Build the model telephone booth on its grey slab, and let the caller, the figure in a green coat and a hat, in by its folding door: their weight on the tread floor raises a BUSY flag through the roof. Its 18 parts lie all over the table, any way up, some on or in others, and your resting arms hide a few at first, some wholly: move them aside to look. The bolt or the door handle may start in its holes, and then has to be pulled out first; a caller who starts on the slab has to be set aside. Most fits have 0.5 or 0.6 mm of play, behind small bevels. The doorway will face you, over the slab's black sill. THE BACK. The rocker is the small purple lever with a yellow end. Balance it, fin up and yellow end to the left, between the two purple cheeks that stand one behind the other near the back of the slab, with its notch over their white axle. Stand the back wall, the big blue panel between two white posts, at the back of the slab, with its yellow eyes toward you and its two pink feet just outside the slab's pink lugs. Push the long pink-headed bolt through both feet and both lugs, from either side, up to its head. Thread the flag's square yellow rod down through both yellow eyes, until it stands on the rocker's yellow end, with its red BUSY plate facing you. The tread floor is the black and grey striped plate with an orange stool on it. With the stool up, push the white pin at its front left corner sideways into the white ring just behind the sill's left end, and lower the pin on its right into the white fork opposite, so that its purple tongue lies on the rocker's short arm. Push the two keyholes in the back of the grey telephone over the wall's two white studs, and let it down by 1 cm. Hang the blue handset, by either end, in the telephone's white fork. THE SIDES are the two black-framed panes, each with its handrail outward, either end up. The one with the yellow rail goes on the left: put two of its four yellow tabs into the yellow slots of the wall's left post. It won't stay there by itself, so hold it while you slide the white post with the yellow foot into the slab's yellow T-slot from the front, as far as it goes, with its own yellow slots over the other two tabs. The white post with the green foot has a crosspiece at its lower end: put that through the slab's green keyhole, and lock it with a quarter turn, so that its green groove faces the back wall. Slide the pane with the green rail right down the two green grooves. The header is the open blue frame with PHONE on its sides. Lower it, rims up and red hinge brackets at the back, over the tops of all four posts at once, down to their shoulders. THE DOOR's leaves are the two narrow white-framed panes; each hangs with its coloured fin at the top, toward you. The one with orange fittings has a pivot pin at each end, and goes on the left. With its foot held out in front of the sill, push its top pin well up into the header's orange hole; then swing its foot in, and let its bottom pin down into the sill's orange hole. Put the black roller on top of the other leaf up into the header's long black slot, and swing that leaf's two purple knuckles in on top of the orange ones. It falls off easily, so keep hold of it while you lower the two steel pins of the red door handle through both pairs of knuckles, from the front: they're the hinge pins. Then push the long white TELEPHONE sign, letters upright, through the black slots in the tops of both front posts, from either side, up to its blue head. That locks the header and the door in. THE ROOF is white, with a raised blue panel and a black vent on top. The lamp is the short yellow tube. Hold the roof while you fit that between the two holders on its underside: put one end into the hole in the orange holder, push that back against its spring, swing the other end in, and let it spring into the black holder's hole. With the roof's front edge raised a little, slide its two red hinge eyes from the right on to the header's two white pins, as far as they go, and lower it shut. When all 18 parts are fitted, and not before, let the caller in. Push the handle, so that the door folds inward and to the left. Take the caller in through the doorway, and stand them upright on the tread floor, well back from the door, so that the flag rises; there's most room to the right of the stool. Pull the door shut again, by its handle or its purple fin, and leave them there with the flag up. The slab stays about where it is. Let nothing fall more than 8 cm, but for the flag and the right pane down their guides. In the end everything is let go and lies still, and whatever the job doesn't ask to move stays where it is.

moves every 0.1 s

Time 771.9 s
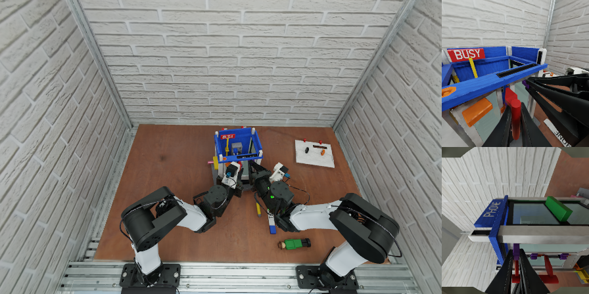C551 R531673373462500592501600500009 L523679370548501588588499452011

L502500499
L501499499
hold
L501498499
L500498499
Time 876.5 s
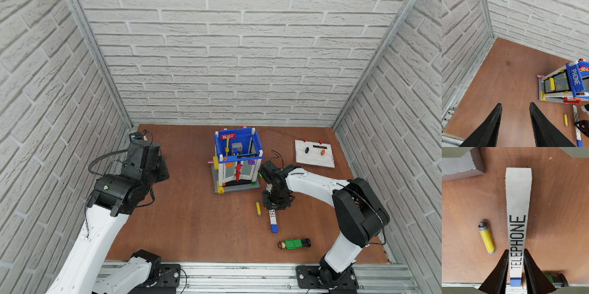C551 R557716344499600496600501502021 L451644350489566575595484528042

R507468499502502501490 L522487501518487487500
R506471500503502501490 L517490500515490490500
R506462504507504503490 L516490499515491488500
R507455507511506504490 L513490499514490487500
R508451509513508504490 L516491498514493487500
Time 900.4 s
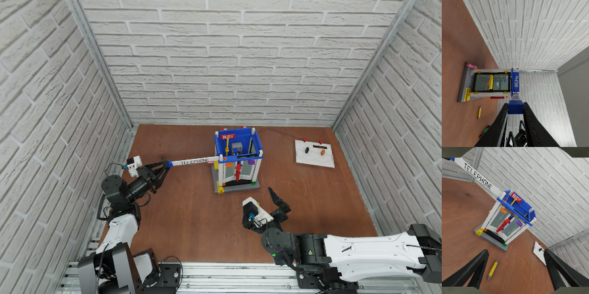C551 R535662332476516596574439529088 L456663362566500576500400500021

hold
hold
L501500500
hold
L502500500
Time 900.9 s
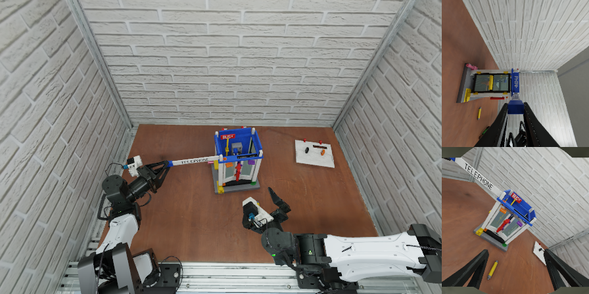C551 R535662332476516596574439529088 L456663363565500576500400500021

hold
L502501499
L502501499
L502501499
L503501499
L503501499
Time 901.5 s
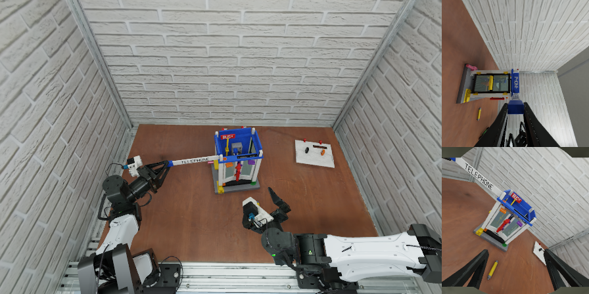C551 R535662332476516596574439529088 L456663363564500576501400500021

L503501500
L504501500
L505501500
L500500500500500500490
hold
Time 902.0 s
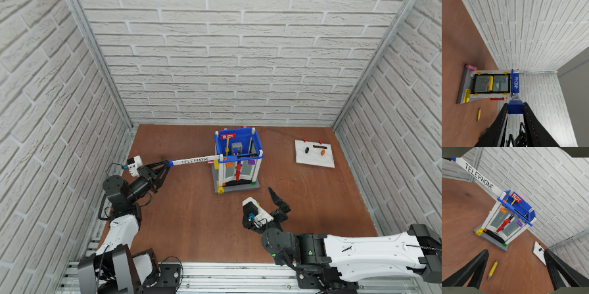C551 R535662332476516596574439529088 L457663363564500577501400500021

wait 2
L498500499
L494501499
L491501498499501500490
L491501498
L493501498
L497500499
L499500501
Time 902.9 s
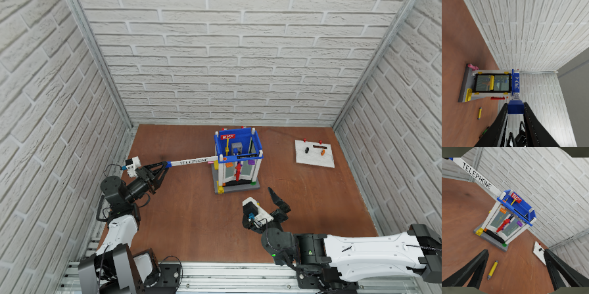C551 R535662332476516596574439529088 L455663362564501577500400501021

L501499501
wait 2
L499499501
L499499501
L499499501
L499499501
L499499501
L499498501
L499497501
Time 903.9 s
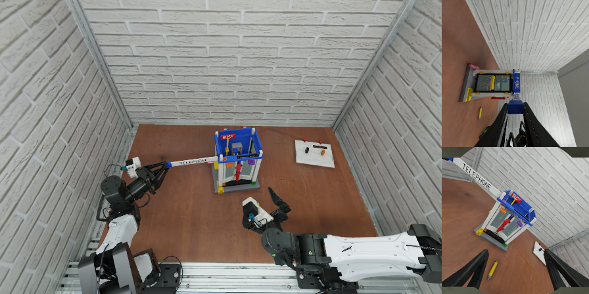C551 R535662332476516596574439529088 L455664362564501576500400502021

L500497500
L500497500
L500497500
L500498500
hold
hold
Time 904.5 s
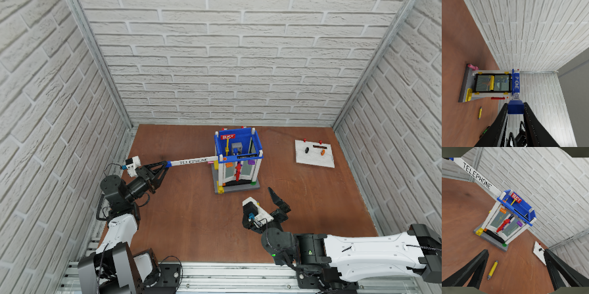C551 R535662332476516596574439529088 L455663363565501576501400501021

hold
L502499499500501499490
L503498498
L503499499
L502499499
L502499499
L502499499
L502499499
L502499499
L502499499
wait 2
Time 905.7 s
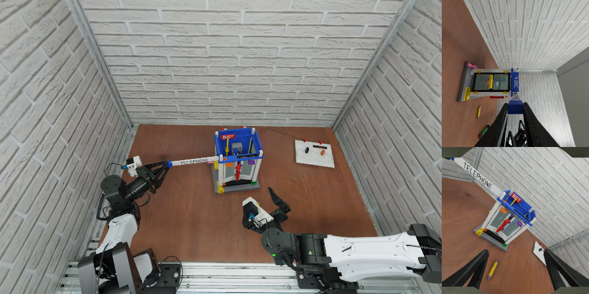C551 R535662332476516596574439529088 L456663362566500575500400501021

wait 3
L499502501
L499502501
L499502500
L500503500
L501503500
L501502500
